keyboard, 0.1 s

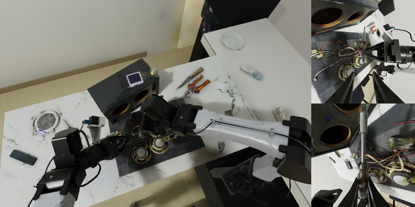R -50 601 161, -57 82 6, 81 57 -14, 21. L -117 556 104, 64 57 51, 67 -74 -3, 42. Camera 720, 0 91 41, 100 0 0

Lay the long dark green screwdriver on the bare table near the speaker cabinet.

R> x21
